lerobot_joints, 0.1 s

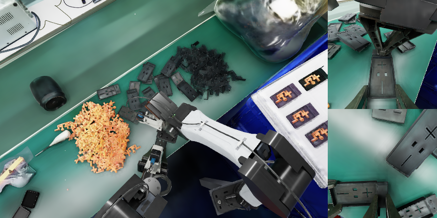R joints 30 102 59 -36 -4 -24, 288 -48 24, 13 16 -98, 82 -58 2, 13. L joints -57 121 7 90 -21 -10, 226 -5 12, 77 -51 -38, -55 -83 1, 41. Camera 152 -2 779, 27 -8 -96, -31 -95 0
{"right_j1.pos": 30.5, "right_j2.pos": 102.2, "right_j3.pos": 58.9, "right_j4.pos": -35.9, "right_j5.pos": -3.8, "right_j6.pos": -24.1, "right_grip.pos": 14, "left_j1.pos": -56.8, "left_j2.pos": 120.9, "left_j3.pos": 6.7, "left_j4.pos": 89.7, "left_j5.pos": -21.1, "left_j6.pos": -9.9, "left_grip.pos": 44}

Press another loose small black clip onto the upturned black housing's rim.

{"right_j1.pos": 30.5, "right_j2.pos": 103.2, "right_j3.pos": 58.4, "right_j4.pos": -34.6, "right_j5.pos": -3.9, "right_j6.pos": -24.0, "right_grip.pos": 9, "left_j1.pos": -56.8, "left_j2.pos": 120.9, "left_j3.pos": 6.7, "left_j4.pos": 89.7, "left_j5.pos": -21.2, "left_j6.pos": -9.9, "left_grip.pos": 32}
